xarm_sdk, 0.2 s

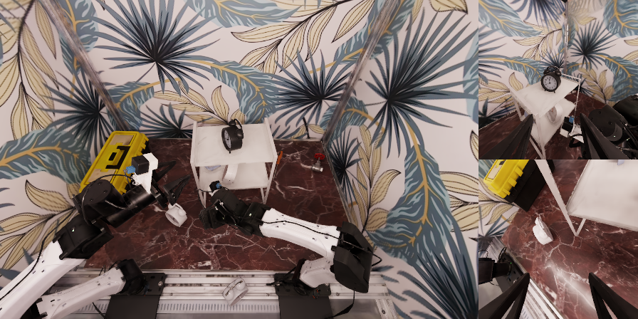R 207 31 176, 38 60 -71, 51 -77 -38, 83. L 214 97 432, 71 -71 -1, -71 -71 2, 65. Camera -104 -67 889, 62 -1 -78, 0 -100 1
right.set_servo_cartesian([207.4, 30.9, 176.2, -151.9, -36.8, 15.6])
right.set_gripper_position(776)
left.set_servo_cartesian([214.4, 97.2, 432.3, 118.3, -89.0, 16.5])
left.set_gripper_position(608)

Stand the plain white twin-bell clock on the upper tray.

right.set_servo_cartesian([213.5, 65.9, 164.3, -155.7, -42.9, 25.5])
right.set_gripper_position(779)
left.set_servo_cartesian([214.2, 97.2, 432.7, 115.3, -88.9, 19.5])
left.set_gripper_position(616)
